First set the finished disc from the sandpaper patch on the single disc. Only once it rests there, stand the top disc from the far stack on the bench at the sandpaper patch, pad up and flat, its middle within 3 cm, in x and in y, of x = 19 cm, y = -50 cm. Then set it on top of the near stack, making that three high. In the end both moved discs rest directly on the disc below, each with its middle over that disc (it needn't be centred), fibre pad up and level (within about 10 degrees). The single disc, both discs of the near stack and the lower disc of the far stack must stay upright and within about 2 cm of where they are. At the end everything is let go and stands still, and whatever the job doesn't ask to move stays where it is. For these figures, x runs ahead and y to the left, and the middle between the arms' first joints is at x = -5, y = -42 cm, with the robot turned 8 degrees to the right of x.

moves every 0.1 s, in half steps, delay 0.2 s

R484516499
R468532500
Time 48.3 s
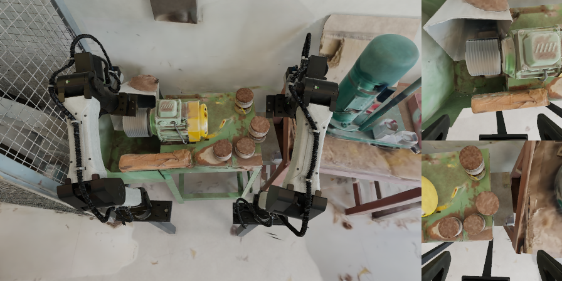C562 R556653362499589546600503498094 L424656366502591542600500495094

R438562499506514499500
R417574502516528494500
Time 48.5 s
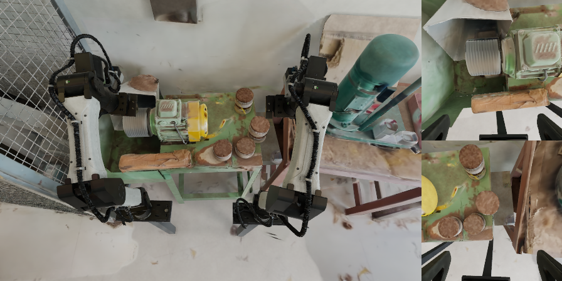C562 R554657362497590543600504499094 L424656366502591542600500495094

R406584504526546491500
R411582517534560492500
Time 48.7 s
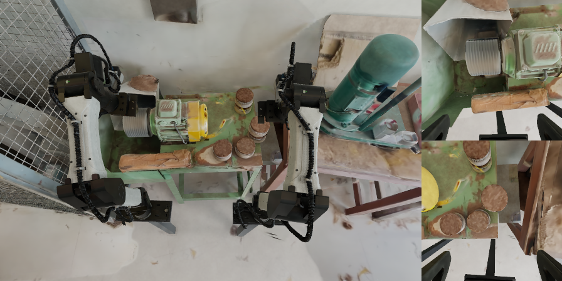C562 R545665360497591541600503500094 L424656366502591542600500495094

R418584529539572492500
R422584534542580495500
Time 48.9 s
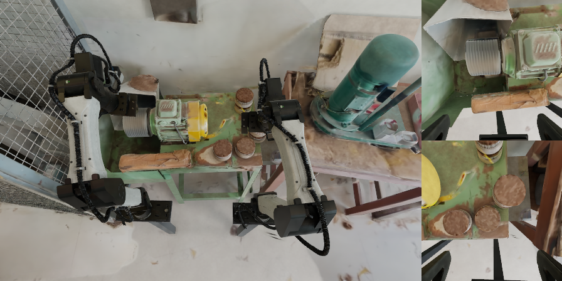C562 R535675358503591542600499496094 L424656366502591542600500495094

R422586534545582494500
R423592532544582496500
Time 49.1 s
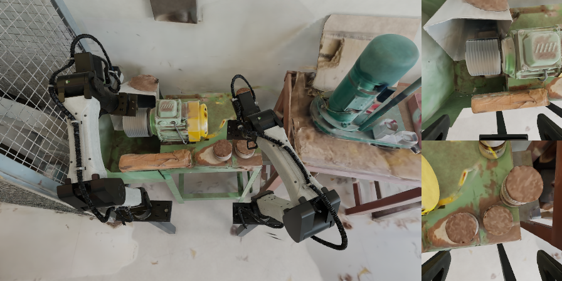C562 R524686358514588546598495481094 L424656366502591542600500495094

R438584528542566499500
R452572525537550503500
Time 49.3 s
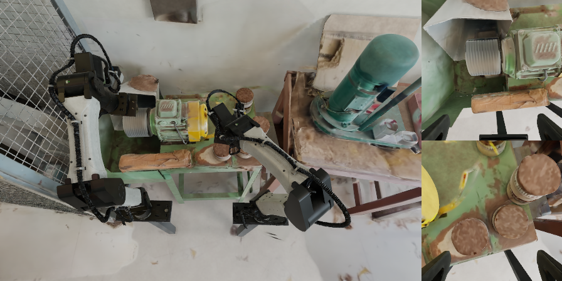C562 R517694359522585547595492470094 L424656366502591542600500495094

R477548520531534504500
R488532518524524504500
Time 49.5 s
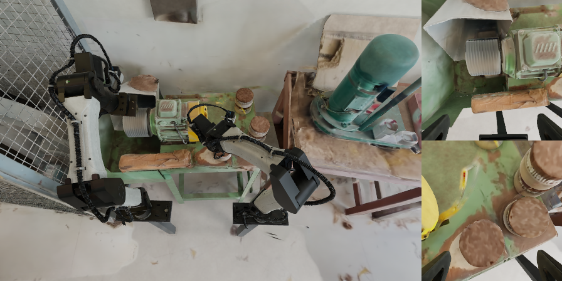C562 R511703360529582550590495457094 L424656366502591542600500495094

R501514513517516500500
R506504509514510497500
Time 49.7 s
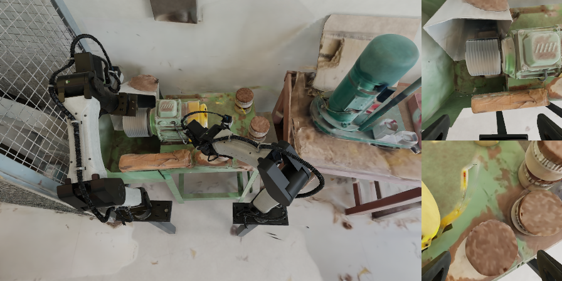C562 R510706360529581551588498453094 L424656366502591542600500495094

R508498506511506495500
R512498501507504493500
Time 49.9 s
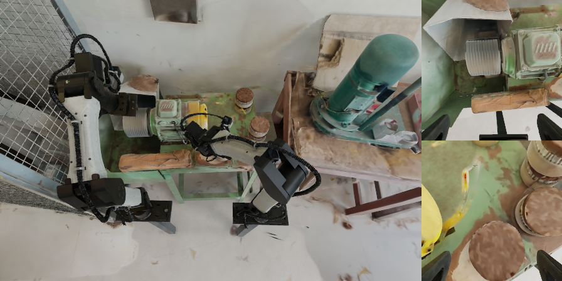C562 R509706361529580552587501451094 L424656366502591542600500495094

R512498501506504492500
R513498499506504492500
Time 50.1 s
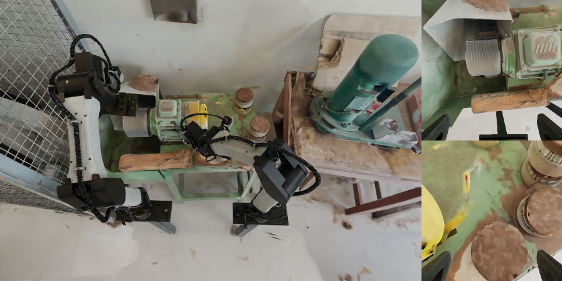C562 R509706362529580553587502450094 L424656366502591542600500495094

R511498498503504492500
R509500497502502494500
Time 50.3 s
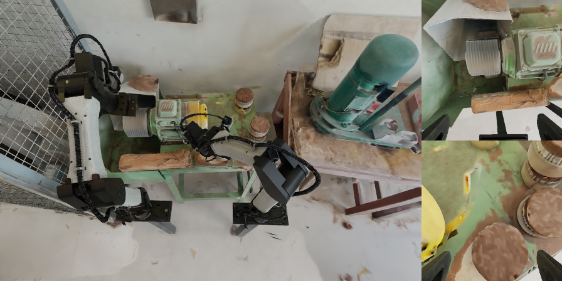C562 R510706362530578554586502450094 L424656366502591542600500495094

R507502497
R505502496
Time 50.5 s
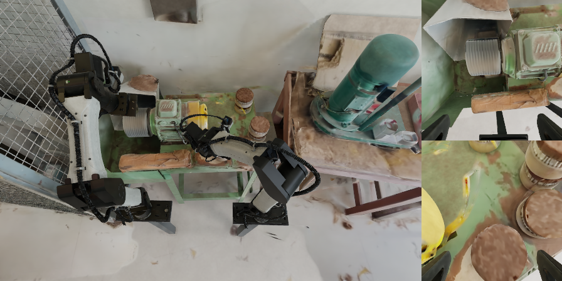C562 R510706362531577555586501449094 L424656366502591542600500495094

R504502498
hold
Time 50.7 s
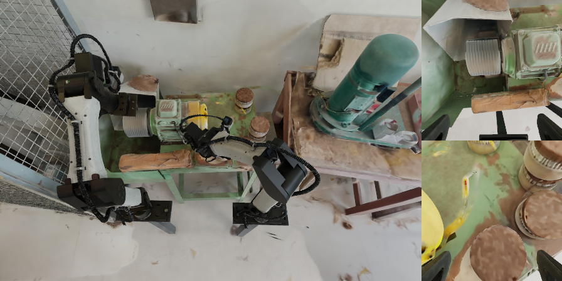C562 R510706362532577555586501449094 L424656366502591542600500495094

hold
R503504495
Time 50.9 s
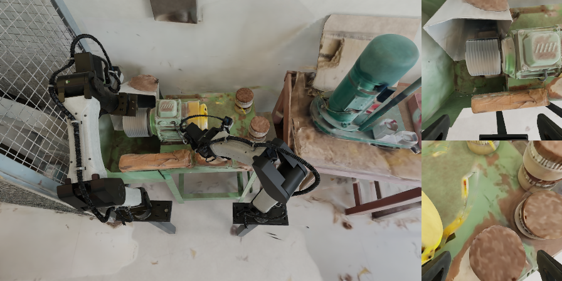C562 R511706362532577555586500449094 L424656366502591542600500495094

R504506493
R506506492
R503504492
R501500496
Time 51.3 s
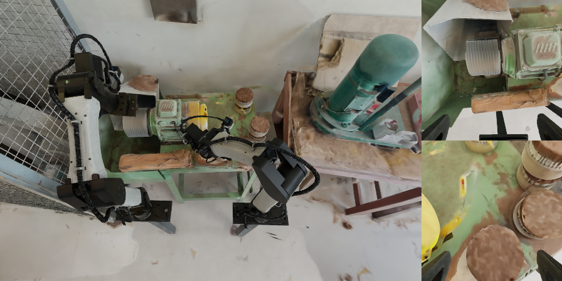C562 R511707361533577554586499449094 L424656366502591542600500495094

hold
R497494501
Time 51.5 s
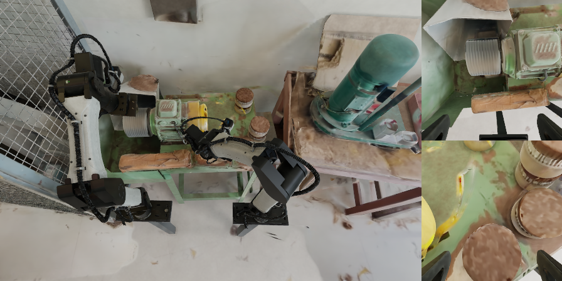C562 R512708360534577554586498449094 L424656366502591542600500495094

R496494502
R496494502
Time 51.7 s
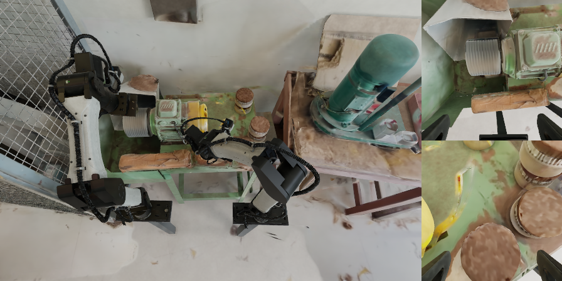C562 R512708360534577554586498449094 L424656366502591542600500495094

R496494502
R496494502
R496494502
R496494502
R497496501
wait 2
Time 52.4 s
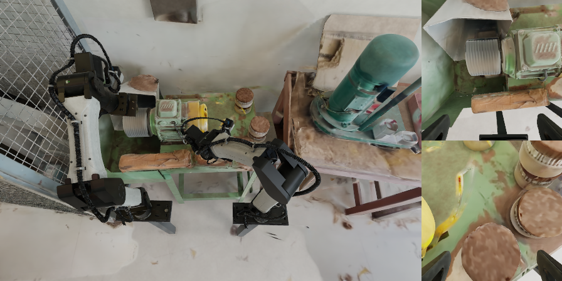C562 R512707360533577554586499449094 L424656366502591542600500495094

hold
hold
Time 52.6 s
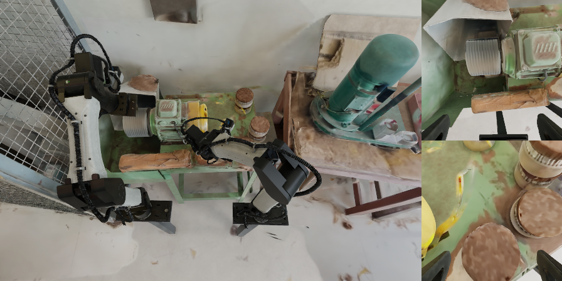C562 R512707360533577555586499449094 L424656366502591542600500495094

R496506502
R493514503
R494524501
R497532501
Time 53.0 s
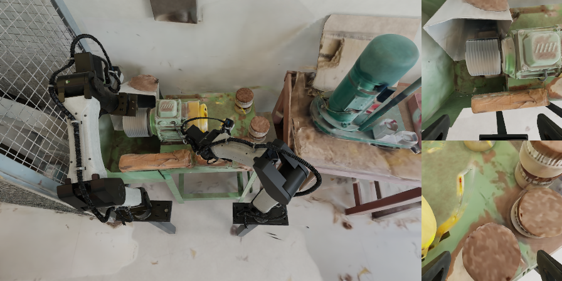C562 R511708361532577555586501449094 L424656366502591542600500495094

R498540499
R497546501
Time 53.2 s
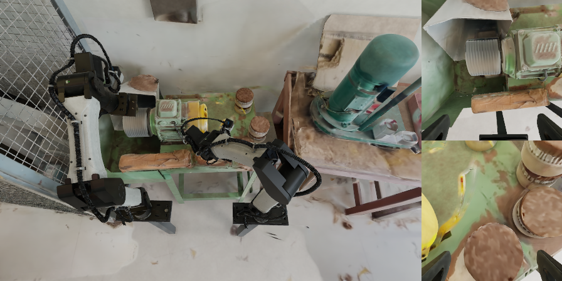C562 R511709360532577556586501449094 L424656366502591542600500495094

R499550502
R498550503
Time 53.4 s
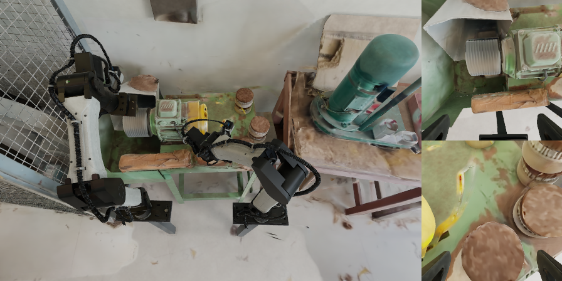C562 R511711360532577555586501449094 L424656366502591542600500495094

R498550503
R497548505
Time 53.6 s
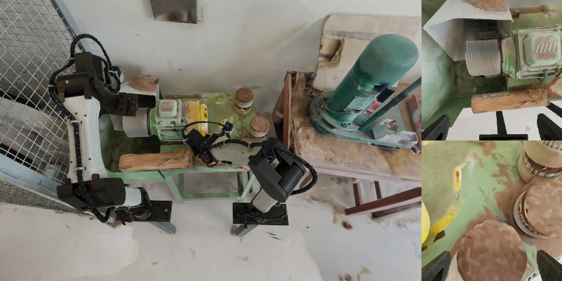C562 R511715360532577555586501449094 L424656366502591542600500495094

R498548503
R498546503
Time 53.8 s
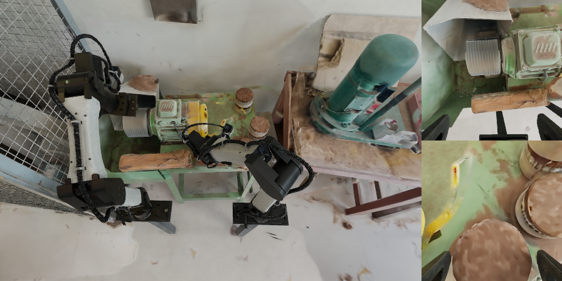C562 R511718360532577555586501449094 L424656366502591542600500495094

R498540503
R499534502
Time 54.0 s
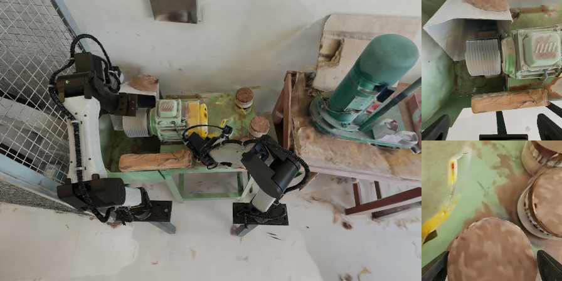C562 R511720360532577555586501449094 L424656366502591542600500495094

R499524502497500498460
R500520500497500498460
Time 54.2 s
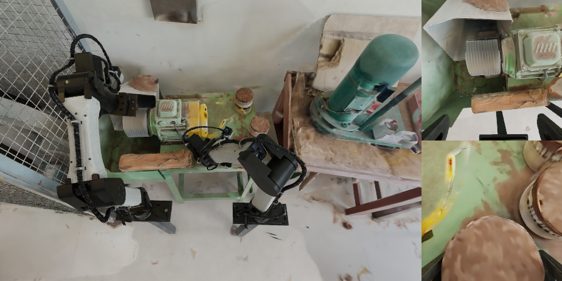C562 R511722361532577556586501449094 L424656366502591542600500495094

R501518498496500495460
R501518498496500495460
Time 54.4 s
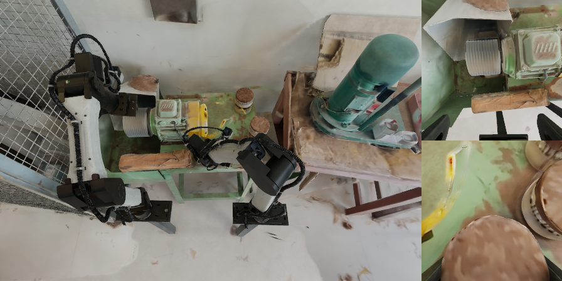C562 R511722361531577556586502449083 L424656366502591542600500495094

R501518498495500497460
R498496499
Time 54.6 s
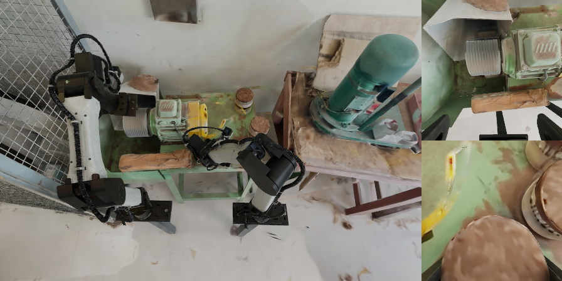C562 R511722361531577556586502449083 L424656366502591542600500495094

R497474498
R497434501495482497490
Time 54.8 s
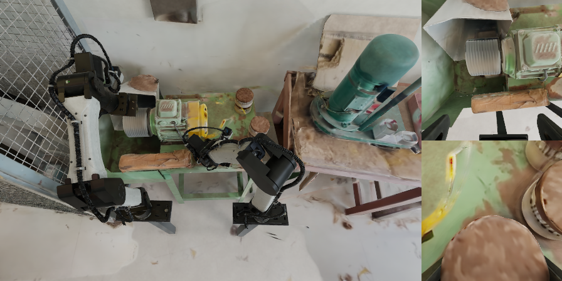C562 R511722361532577556586502449083 L424656366502591542600500495094

R499396502497464498490
R529382503497442498490
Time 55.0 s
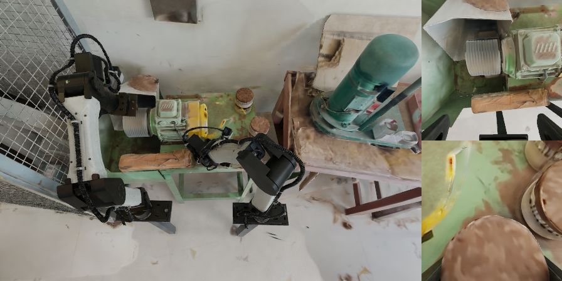C562 R511720361532577556586501450083 L424656366502591542600500495094

R562392501496428495490
R602432496493418486490
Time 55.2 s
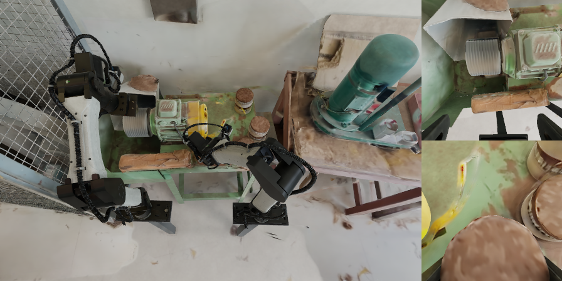C562 R512707362519575563592508463083 L424656366502591542600500495094

R604460493491408482490
R579490498491412484490
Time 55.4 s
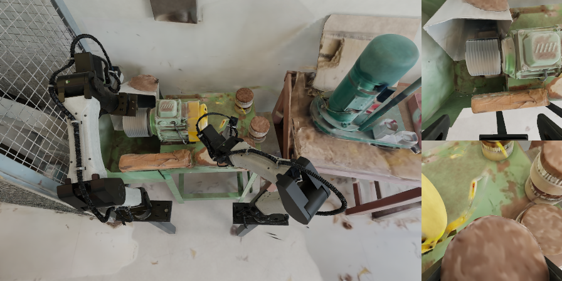C562 R521701361514575564595506471083 L424656366502591542600500495094

R551508503494414491490
R508526506498430496490
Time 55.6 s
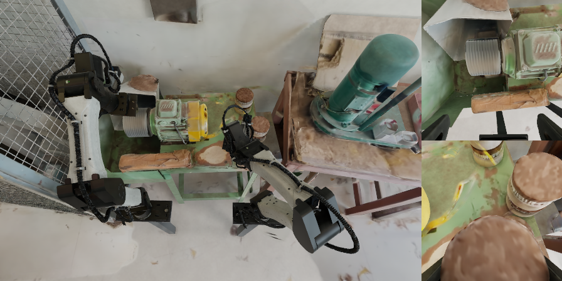C562 R535701360508578562599501487083 L424656366502591542600500495094

R483526510504446501490
R463502519512458503490
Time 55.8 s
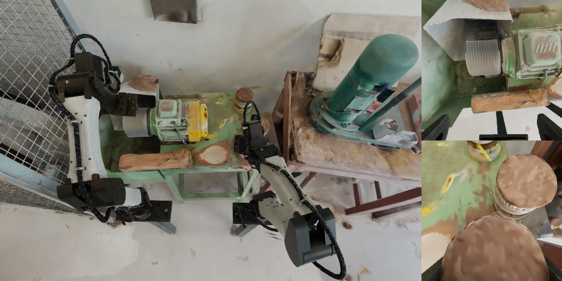C562 R540706358503581558600498498083 L424656366502591542600500495094

R469484525516472506490
R475472529517480507490
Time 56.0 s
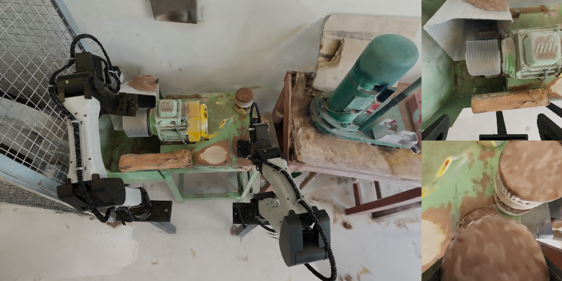C562 R538708358498582557600498506083 L424656366502591542600500495094

R480474525514486507490
R482476524514488507490
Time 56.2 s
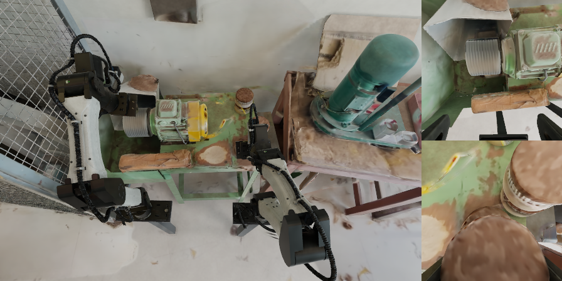C562 R537708358496581558600498509083 L424656366502591542600500495094

R484478523513490506490
R489480519511492505490
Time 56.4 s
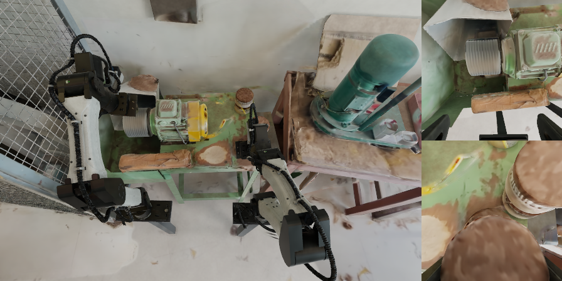C562 R536707358495581559599499510083 L424656366502591542600500495094

R494484516509494504490
R496488509506498502490
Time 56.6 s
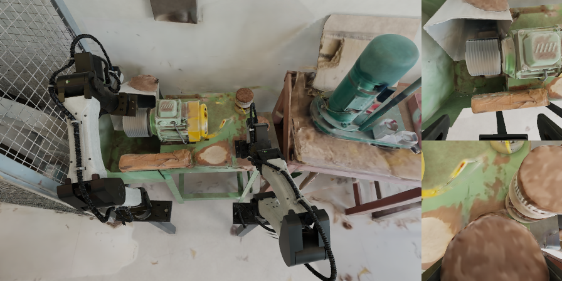C562 R535706360492579561599500513083 L424656366502591542600500495094

R498492506
R499494502
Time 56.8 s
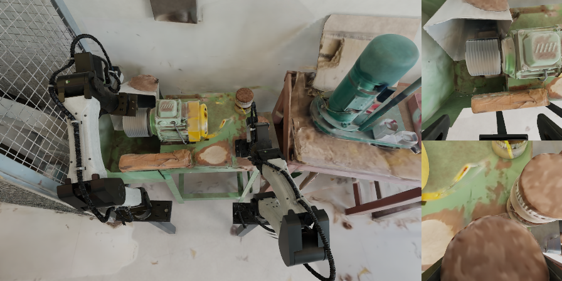C562 R535705361491578562599500514083 L424656366502591542600500495094

R499496502
hold
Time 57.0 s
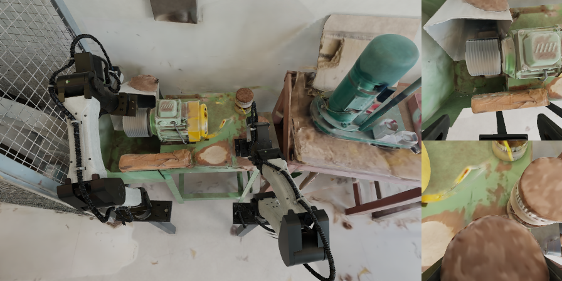C562 R535705361491578562599500514083 L424656366502591542600500495094

hold
hold
R502496501
R502496501
R502496501
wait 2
R502504497
R502512494
R502524494
R500540493
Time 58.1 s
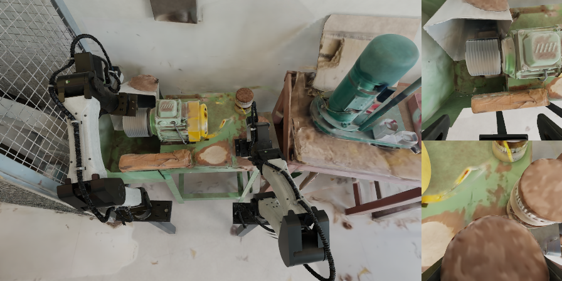C562 R535705361491577563599500514083 L424656366502591542600500495094

R501548491
R501546491
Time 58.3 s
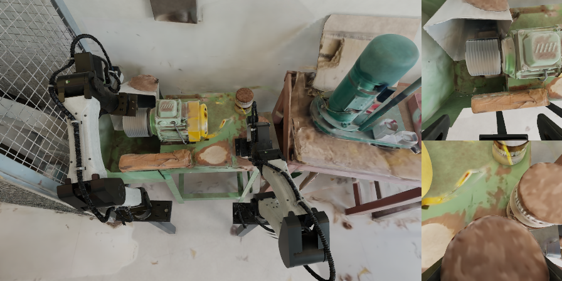C562 R535706361491576564599500514083 L424656366502591542600500495094

R502536494
R502534494
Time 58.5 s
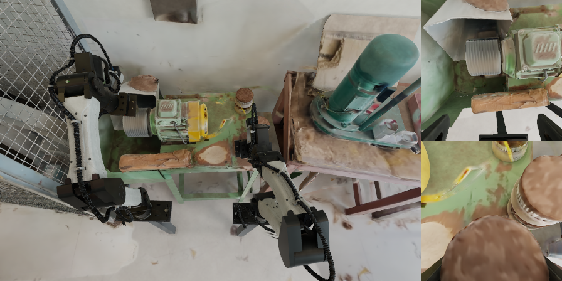C562 R535707361491576564599500514083 L424656366502591542600500495094

R501530491493500500514
R502530489493500500512
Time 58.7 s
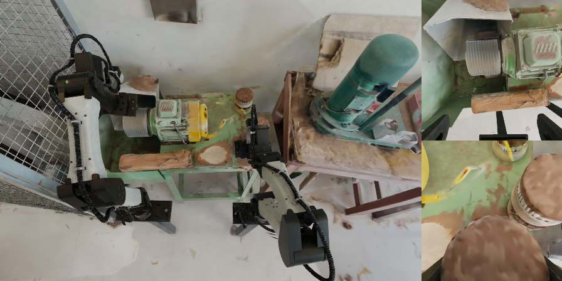C562 R535708361491575565599500514083 L424656366502591542600500495094

R501530488493500500510
R502532487491500499500
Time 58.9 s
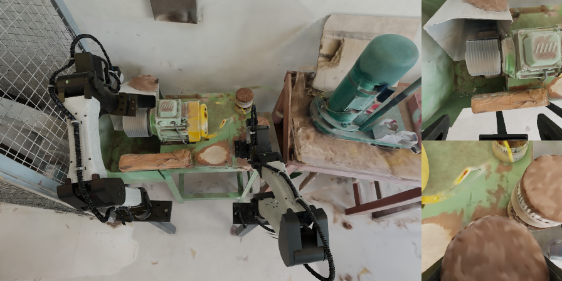C562 R535708362491575565599500514093 L424656366502591542600500495094

R501534484489500498500
R503530485489500498500
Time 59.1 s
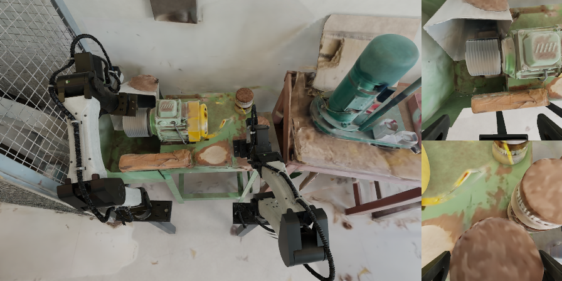C562 R535708362491575566599500514093 L424656366502591542600500495094

R502498489493500500500
R502470494
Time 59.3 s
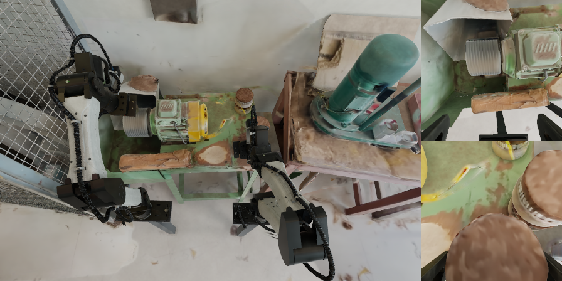C562 R535710361491577564599500514093 L424656366502591542600500495094

R501430506
R500392517
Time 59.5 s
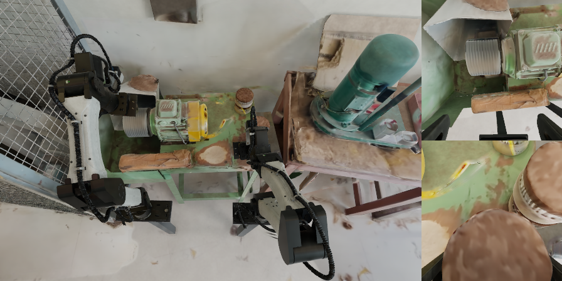C562 R535710361491577563599500514093 L424656366502591542600500495094

R502402564500502500500
R507442597494504498500
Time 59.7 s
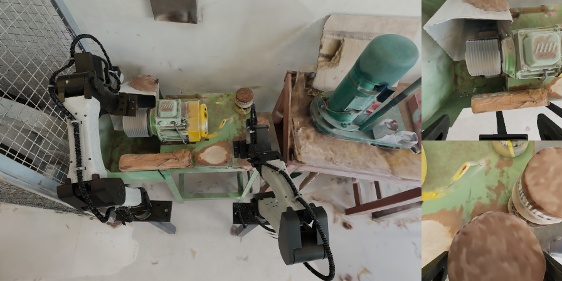C562 R535703363491576564599500514093 L424656366502591542600500495094

R508488621488504499500
R508500635491504499500
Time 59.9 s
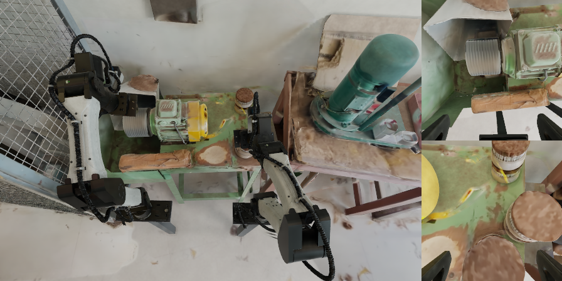C562 R535696373493577564599500511093 L424656366502591542600500495094

R505476650504504501500
R502456668513504502500
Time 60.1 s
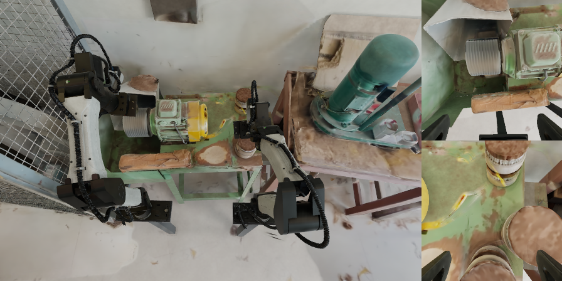C562 R536700383494581558600500509093 L424656366502591542600500495094

R504460666513506502500
R508468657509506501500
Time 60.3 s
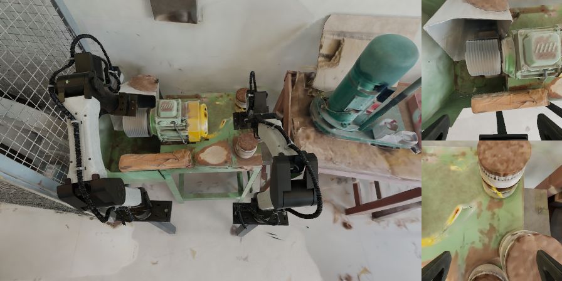C562 R536698396495580560600500508093 L424656366502591542600500495094

R510476632507506500500
R511478613504504501500
